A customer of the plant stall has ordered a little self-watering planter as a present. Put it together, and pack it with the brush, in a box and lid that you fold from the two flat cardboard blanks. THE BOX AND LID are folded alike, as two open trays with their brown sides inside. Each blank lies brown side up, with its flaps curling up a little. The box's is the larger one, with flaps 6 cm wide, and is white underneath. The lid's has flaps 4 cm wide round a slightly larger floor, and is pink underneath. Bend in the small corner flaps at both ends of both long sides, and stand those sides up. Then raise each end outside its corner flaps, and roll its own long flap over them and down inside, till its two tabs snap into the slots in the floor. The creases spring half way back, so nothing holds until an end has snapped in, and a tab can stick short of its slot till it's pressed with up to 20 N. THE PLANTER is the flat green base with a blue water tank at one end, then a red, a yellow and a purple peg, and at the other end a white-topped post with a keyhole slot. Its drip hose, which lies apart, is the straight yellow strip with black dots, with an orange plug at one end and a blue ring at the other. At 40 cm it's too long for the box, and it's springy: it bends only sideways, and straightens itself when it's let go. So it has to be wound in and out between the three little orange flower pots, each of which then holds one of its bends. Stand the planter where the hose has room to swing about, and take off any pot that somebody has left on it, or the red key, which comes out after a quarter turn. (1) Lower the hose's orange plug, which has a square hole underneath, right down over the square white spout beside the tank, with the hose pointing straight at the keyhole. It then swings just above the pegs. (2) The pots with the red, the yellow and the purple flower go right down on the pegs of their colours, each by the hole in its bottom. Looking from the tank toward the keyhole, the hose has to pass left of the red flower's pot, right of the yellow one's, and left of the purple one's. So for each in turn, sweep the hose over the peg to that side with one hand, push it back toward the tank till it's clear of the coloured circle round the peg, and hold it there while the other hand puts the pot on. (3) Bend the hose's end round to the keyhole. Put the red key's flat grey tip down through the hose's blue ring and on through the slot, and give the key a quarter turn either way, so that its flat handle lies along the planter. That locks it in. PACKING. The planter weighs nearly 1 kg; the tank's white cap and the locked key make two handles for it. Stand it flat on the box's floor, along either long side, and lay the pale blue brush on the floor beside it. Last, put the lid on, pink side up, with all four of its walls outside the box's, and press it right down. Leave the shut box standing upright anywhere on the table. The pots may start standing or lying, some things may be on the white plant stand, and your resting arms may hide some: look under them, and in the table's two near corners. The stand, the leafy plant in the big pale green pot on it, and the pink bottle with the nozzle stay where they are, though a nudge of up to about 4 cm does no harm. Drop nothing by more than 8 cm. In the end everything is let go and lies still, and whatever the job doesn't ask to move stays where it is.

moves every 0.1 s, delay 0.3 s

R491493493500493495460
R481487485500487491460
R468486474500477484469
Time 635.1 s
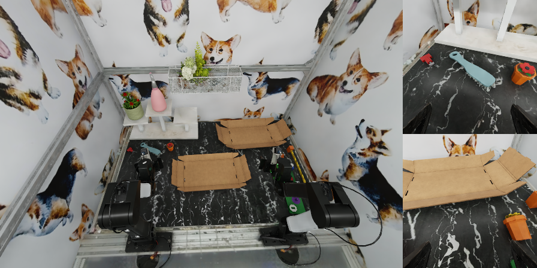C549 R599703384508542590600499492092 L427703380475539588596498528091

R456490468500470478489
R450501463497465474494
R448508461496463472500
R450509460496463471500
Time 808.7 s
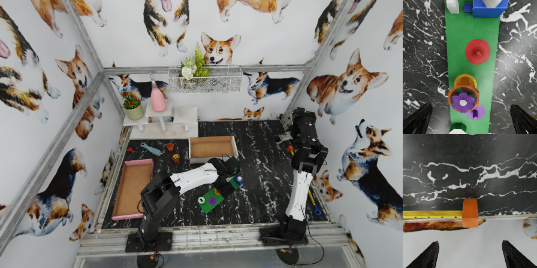C549 R642704409526596504497497600063 L527708340515598512563500422090

R502495501 L505518511494500492500
R502495501 L506515507496501494500
R502494501 L506514503498501495500
R504501502502500499500 L507509499499501497500
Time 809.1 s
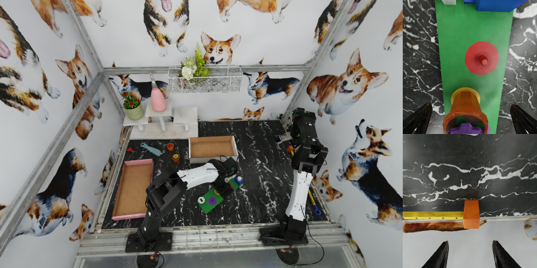C549 R642704408526596503497497600051 L527717342518598506563493423090

R506507503 L507504497
R507511503 L509501496502500499500
R508507505504499498500 L508500495503500500500
R508505507504499498500 L507503496507500503500
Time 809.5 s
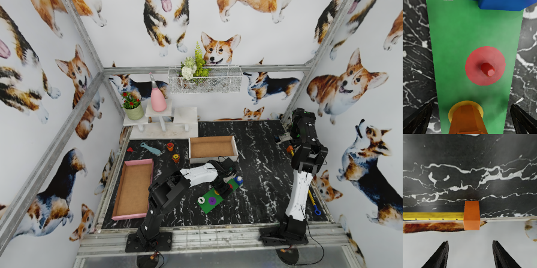C549 R642706408526597502497498600051 L528721343521598503562489423090

R508503507505500498500 L503505499510499506500
R509500508506501498500 L500504502508498506500
R509505506505501498500 L498503505506498504500
R508499506505501498500 L499501504503498502500
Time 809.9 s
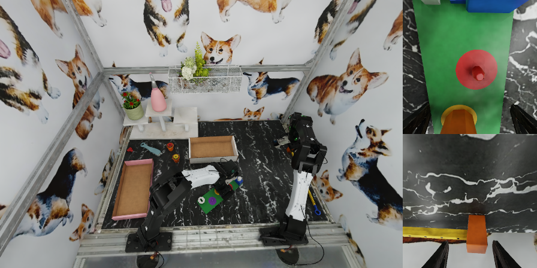C549 R642713408525597501495501600051 L530722341520598506561492421090

R507494506505501498500 L499501504
R507495505504501499500 L500501503
R507495505504501499500 L499501503
R507495505504501499500 L499500503
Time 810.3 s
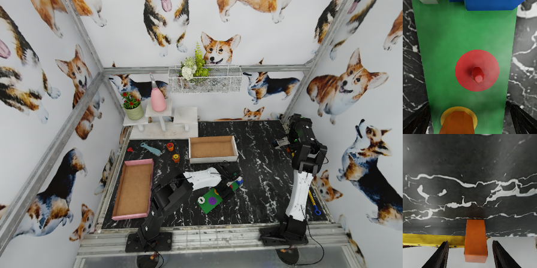C549 R642716408526597501495500600051 L530723341517598510561498421090

R507495505504501499500 L499501503
R506495505504501499500 L499501503
R506495505504501499500 L500501503
R504495504 L500500503
R502496502 L500501503
R501496502 L499500503
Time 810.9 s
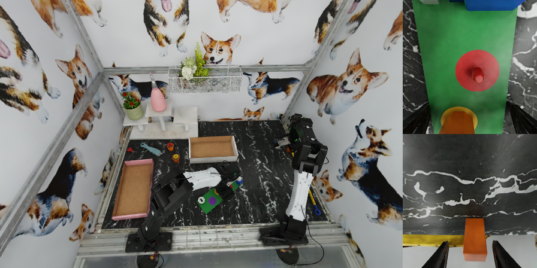C549 R643715408526597502495499600051 L530723341517598511561498421090

R500496502 L499500503
R500496501 L500500503
R501496501 L500501503
R500496502 L500500503
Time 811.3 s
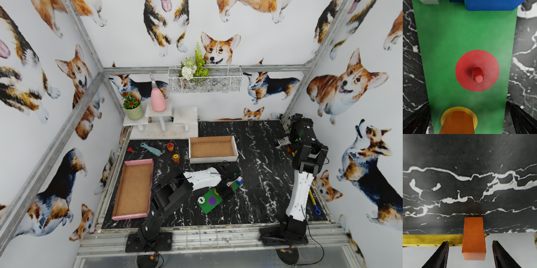C549 R644715409526596503496498600051 L530723341517598511561498421090

R500496501 L499500503
R500496502 L499500503
R500496501 L499501503
R500496501 L500501503
R500496501 L500501502
R500496502 L500500503
R501496501 L499501503
R500496501 L499500503
R500496502 L500500503
R500496502 L500500503
R500496501 L500500503501498501460
R500496501 L499501503501498501460
R500496501 L501500501501498500460
R500496501 L501500501501498500460
R500496501 L501500501501498500460
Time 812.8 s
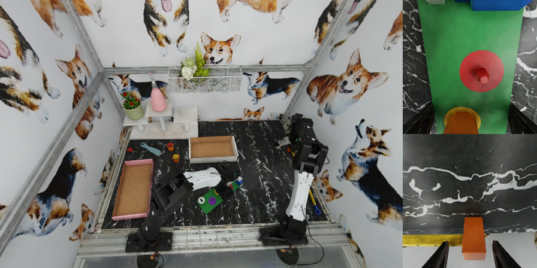C549 R644715409526596504496498600051 L529723342516598512561500421082

R500496501
R500496502
R500496501 L505488504502498497490
R500496501 L509476507503498495490
R500496501 L514463510505498492490
R500496501 L518449513507498489490
R500496501 L518442512508503488490
R500496501 L519435510510508486490
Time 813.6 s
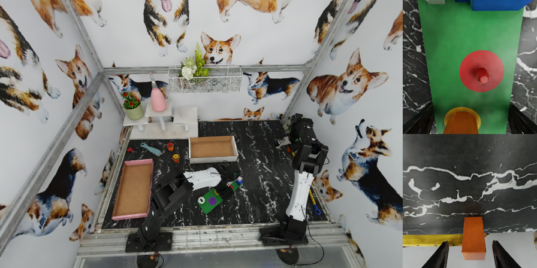C549 R644715409527596504496497600051 L529723342516598512561500421082

R500496501 L516438504511517485490
R500496501 L513442499511524486490
R500496501 L507452493510529487490
R500496501 L503463488508531489490
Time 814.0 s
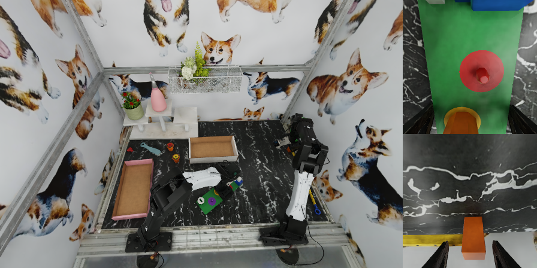C549 R644715409527596504496497600051 L529720341515598511560500420082

R500496501 L502469486508532490490
R500496501 L504469488508533489490
R500496501 L508469491508532488490
R500496501 L511470494508531487490
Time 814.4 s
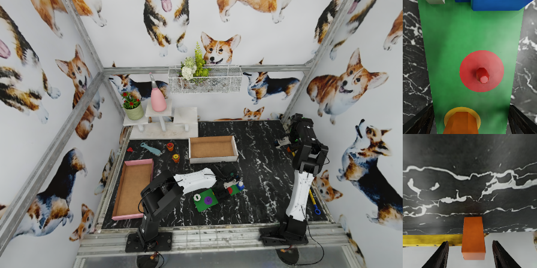C549 R644715409527596504496497600051 L525717336519598508540500408082

R500496501 L513474496507523488490
R500496501 L512478498506515489490
R500496501 L511481500505509490490
R500496501 L512483501504506491490
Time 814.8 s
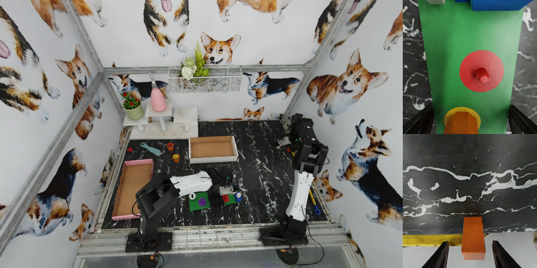C549 R644715409527596504496497600051 L521719330519598502514499401082

R500496501 L513485503503505491490
R500496501 L513487504503504491490
R500496501 L511492503502504493490
R500497501 L507497501501503495490
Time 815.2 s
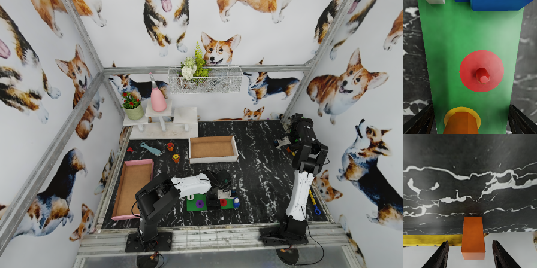C549 R644715409527596504496497600051 L519722328517599500507499400082

R500496501 L504502500500503497490
R500497501 L501507499500503499490
R500497501 L501506498500503499490
R500497501 L501506499500503499490
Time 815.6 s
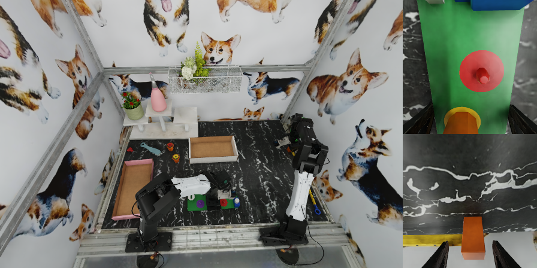C549 R644715409527596504496497600051 L519723328519598501506500400082

R500496501 L501506499500503499490
R500497501 L501506499500503499490
R500497501 L501506499500503499490
R500497501 L501506499500503499490
R500497501 L501506499500503499490
R500497501 L501506499500503499490
R500497501 L501506499500503499490
R500497501 L501506499500503499490
R500497501 L501506499500503499490
R500497501 L501506499500503499490
R500497501 L501506499500503499490
R500497501 L501506499500503499490
R500497501 L501506499500503499490
R500498500 L501506499500503499490
L502506499500503499490
L501506499500503499490
L501506499500503499490
L501506499500503499490
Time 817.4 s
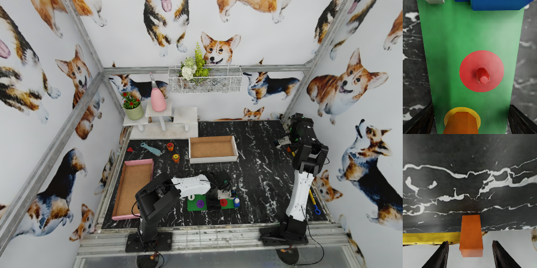C549 R644714409527596505496496600051 L519723328519598501506500400082

L501506499500503499490
L501506499500503499490
L501500499500503499514
L500495499500503499510
L498484499500503499510
L497472499
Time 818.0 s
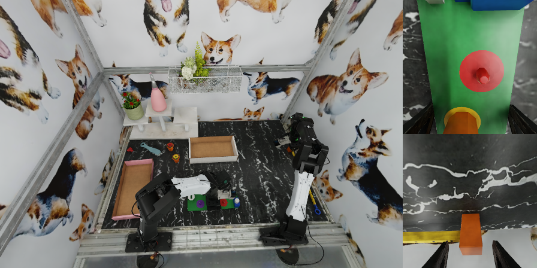C549 R644714409527596505496496600051 L519723328519598501506500400082

L496460499500502498500
L498450500500502497500
L498446502501503498500
L495448503500503501500
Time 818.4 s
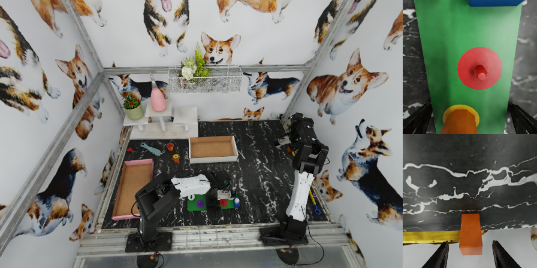C549 R644714409527596505496496600051 L519722328518598500506499400090

L491454504499502511500
L487457506499502519500
L486479504499502519500
L481504500497501518500
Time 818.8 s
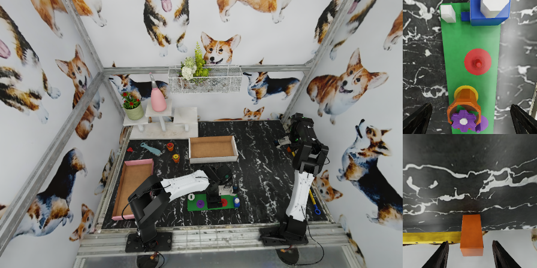C549 R644714409527596505496496600051 L520708329519598501505501400090

L478513493496501514500
L484506495498501509500
L490499497499501505500
L492497497499501503500
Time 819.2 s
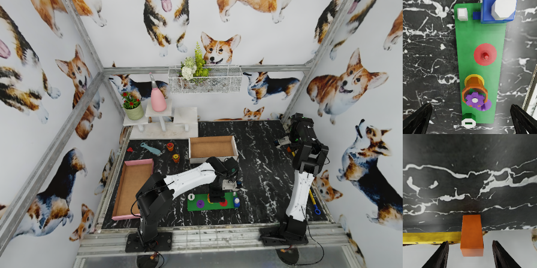C549 R644714409527596505496496600051 L519703332506600502505501400090

L493497497499501503500
L494497497
L494497497
L494497497
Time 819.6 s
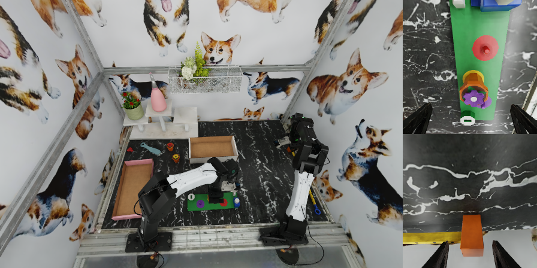C549 R644714409527596505496496600051 L518704331502600501504501400090

L494497498
L494497498
L495497498
L496497498
L497497499
L497497499
L497497499
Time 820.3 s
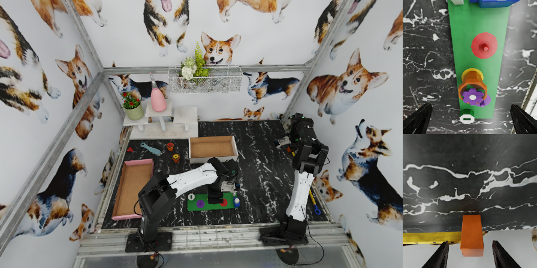C549 R644714409527596505496496600051 L517704331501600500504500400090

L497497499
L497497499
L497497499
L498497499
L499497500
L500497501
L501497501
L501497501
L501497501
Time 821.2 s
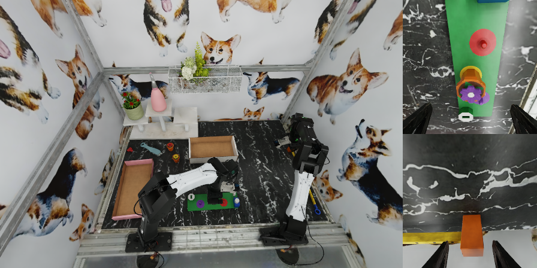C549 R644714409527596505496496600051 L516704330499600500504500400090

L501497501
L500505501500499499479
L499514500501497499479
L499520500501497499489
L500523500501497498500
L504521503501498497500
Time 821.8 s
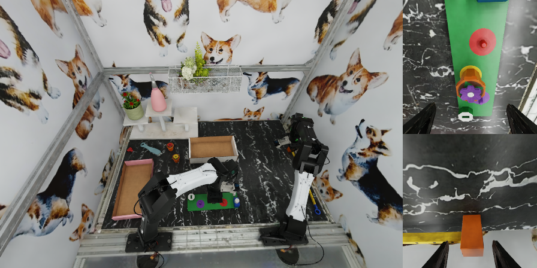C549 R644714409527596505496496600051 L516705330499600499504499400076

L505522504501499497500
L505517503
L504512503
L504506502
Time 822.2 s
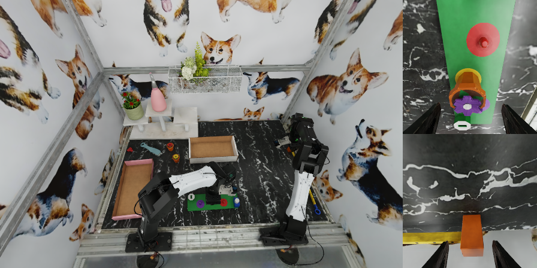C549 R644714409527596505496496600051 L514711329498600499506499400070

L503504502
L502504501
L502504501
L502504501
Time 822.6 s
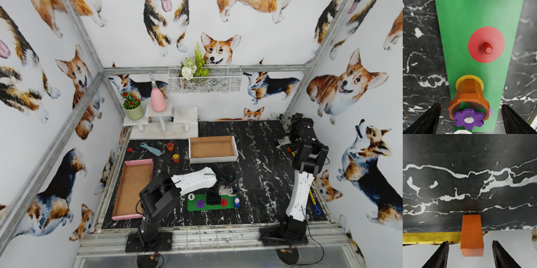C549 R644714409527596505496496600051 L515713330499600500506500400070

L501504501
L501504501
L502504501
L501504501
L501504501
L501504501
L501504501
L501504501
L501504500
L500504500
L500502499
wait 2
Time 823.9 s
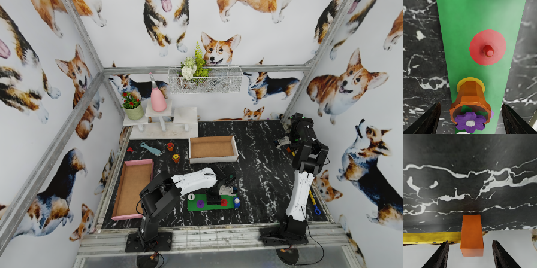C549 R644714409527596505496496600051 L515714330500600500506500400070

hold
R500500500500500500460 L500501499500499500460
R500500500500500500460 L500501499500499500460
R500500500500500500469 L500501499499499500460
R500500500500500500477 L500501499499499500460
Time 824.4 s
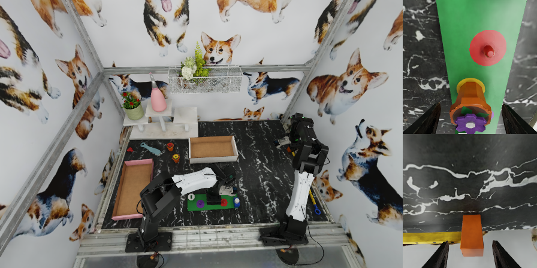C549 R644714409527596505496496600042 L516714330500600500506500400061

R500500500500500500477 L500501499499499500460
R500500500500500500477 L500501499499500500460
hold
hold
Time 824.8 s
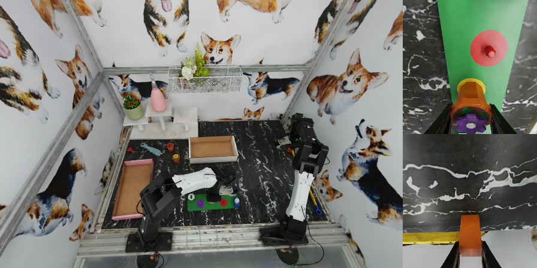C549 R644714409527596505496496600024 L516714330500600501506501400041

R500484500502500499490
R500469500504500498490
R499454500506500497490
R498443501507500497490
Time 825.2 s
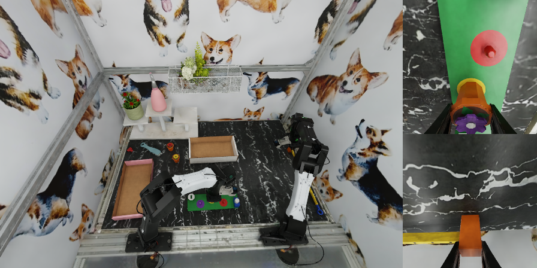C549 R644714409527596505496496600024 L516714330500600501506501400041

R487444500508503498490
R476451496507507501490
R459470490503512505490 L500493499
R447484490502514507490 L500486499
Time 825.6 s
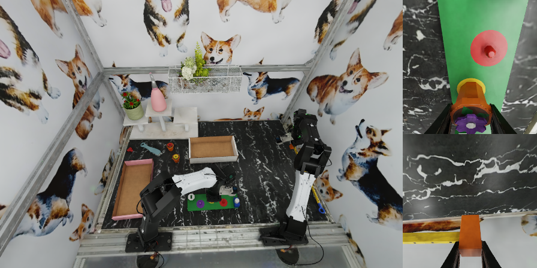C549 R644703410529595510496490599024 L516714330500600500507500400041

R442494490501517509490 L500477499
R441499488500518510490 L500468499
R443499488501520510490 L494464503500498500490
R444499487501521510490 L488463506501496499490
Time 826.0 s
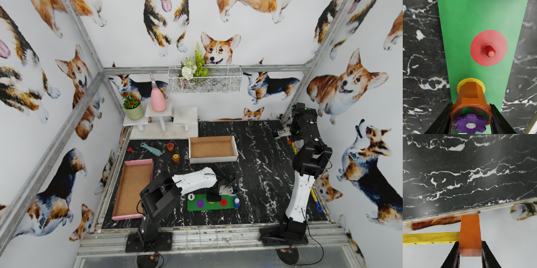C549 R633693408527595513505485599024 L516714330500600500507500400041

R444498484502521511490 L476471514502492499490
R444498484502521511490 L468477520503489498490
R445497481502521510490 L463483524503487498490
R445497482502522510490 L460490523502487499490
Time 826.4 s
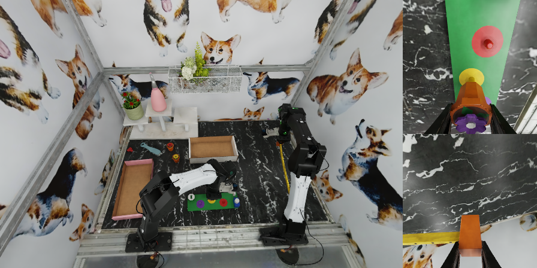C549 R616693404521597509522487597024 L514708331498600497509498400041

R446498479500523509490 L462492522503488499490
R447498478499524508490 L464492522503489498490
R449499475497525507490 L466491524505489498490
R450500470495525506490 L466491526505489497490
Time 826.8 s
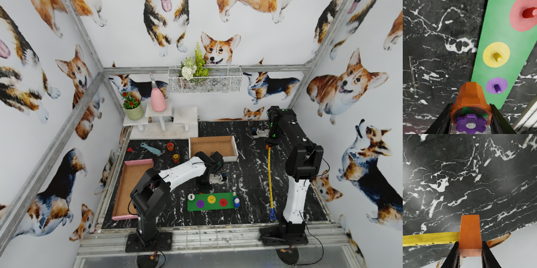C549 R599693397514599506540489591024 L501707338498600496525497403041

R452499466494525506490 L466492526505489498490
R453499463494525506490 L465492526505489498490
R455498460494525506490 L466492526506490498490
R456498459494525506490 L465493526505490499490
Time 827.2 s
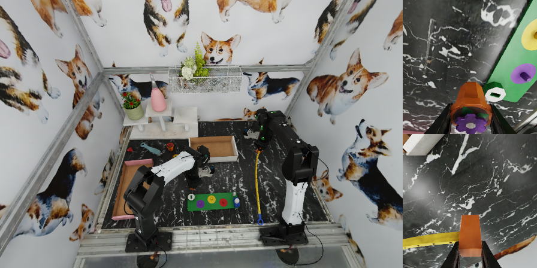C549 R583693390510600502558493581024 L489708345498600495540496409041

R458498457494525505490 L465494525505490499490
R460498456493526504490 L465495526505489499490
R463499454492527501490 L466496527504489500490
R466499453491528499490 L466498528504489500490
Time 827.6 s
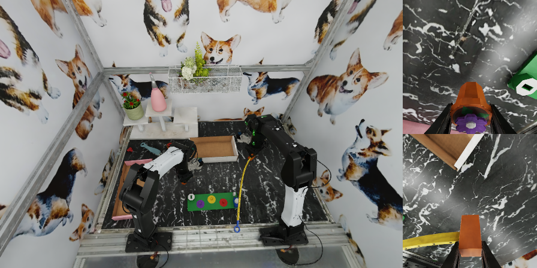C549 R570692378505600495574499567024 L476709353500600496554497416041

R469500450490528497490 L466498530504489500490
R472499448490528496490 L466497531505489500490
R475498446490528496490 L473499528505491500490
R476498446490528496490 L480502523505494501490
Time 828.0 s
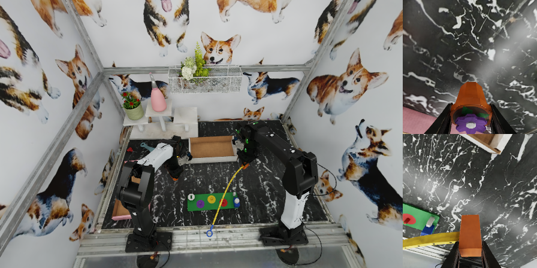C549 R559692364503599488587503549024 L463710359500600496566496425041

R477499446489528496490 L489504517504498501490
R476500446489528495490 L494504514505500501490
R483512461491522496490 L496504512505501501490
R490523477494515497490 L497505510505501501490
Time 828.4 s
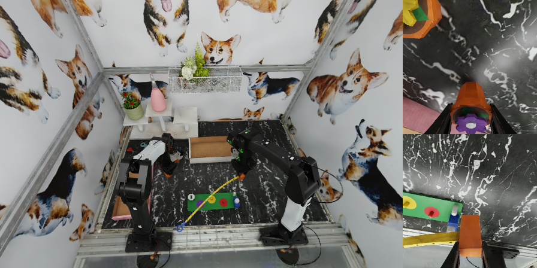C549 R551692348504598480596502528024 L454713364501600496574496433041

R495529492497510499490 L497508506503501501490
R494530500499506501490 L497510504
R493520504501503502490 L497507504
R493512504 L497507503
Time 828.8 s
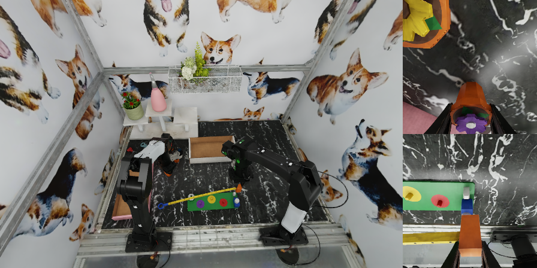C549 R547696335504596471599498510024 L454716367501600498575498433041

R494506504 L497507502
R496505502 L497507502
R498504500 L497507502
R498504499 L497507502
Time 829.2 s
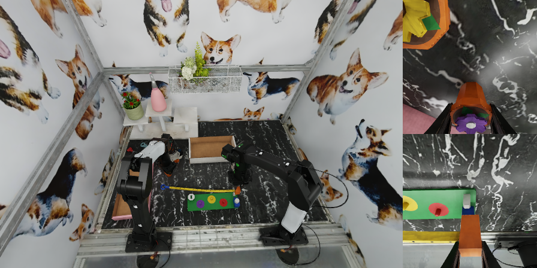C549 R547701335503596472600499507024 L454716367501600498575498433041

R498504499 L497507502
R498504499 L497507502
R499504499 L497507502
R499504499 L497507502
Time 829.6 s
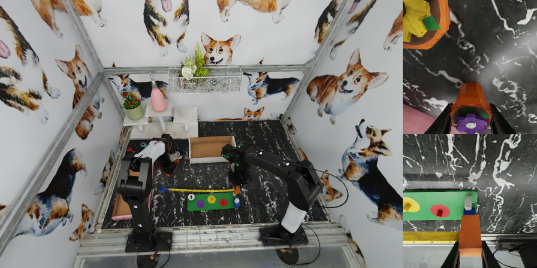C549 R546701336502596473600500507024 L454716367501600498575498433041

R499504499 L497507502
R498504499 L497507502
R498504499 L497507502
R499503499 L497507502
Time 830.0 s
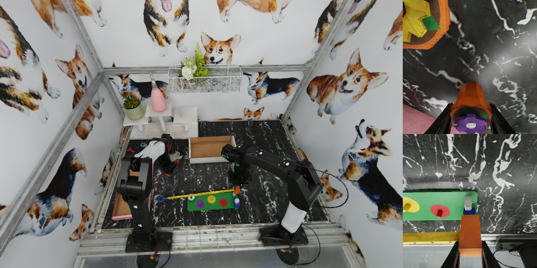C549 R546701336502596473600500507024 L454716367501600498575498433041

R499503499 L497507502
R499503499 L497507502
R499503499 L497507502
R499503499 L497507502
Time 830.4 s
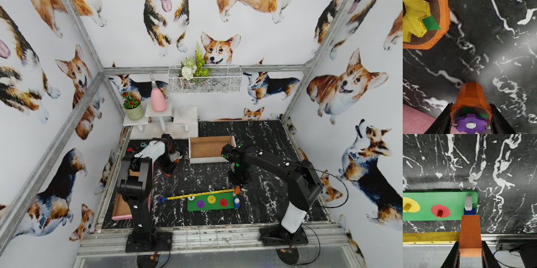C549 R546701336502596473600500507024 L454716367501600498575498433041

R499503499 L497507502
R499503499 L497507502
R500503500 L497507502
R500503500 L497507502
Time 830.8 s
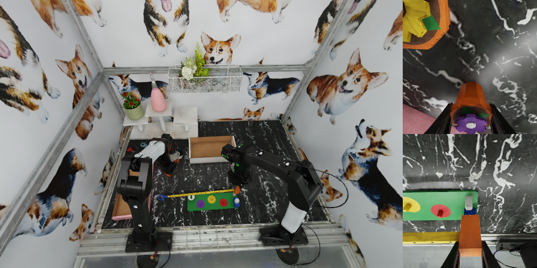C549 R546701336502596473600500507024 L454716367501600498575498433041

L497507502
L497507502
L497507502
L497507502
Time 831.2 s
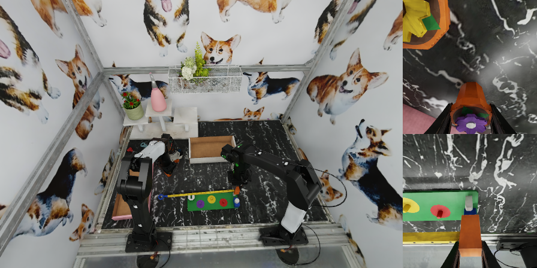C549 R546702336502596472600500506024 L454716367501600498575498433041

L497507502
R499505503 L499504501501501501521
R497510505 L500500500501501501521
R497514505 L500491500501501501519
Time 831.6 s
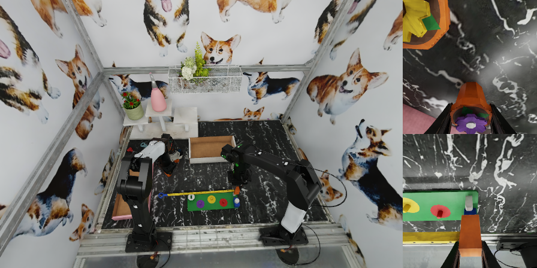C549 R546702336502596472600500506024 L454716367501600498575498433041

R498515503 L500478500
R499515501 L500467501
R499515501 L500458503503501501500
R499515502 L500464503504501501500
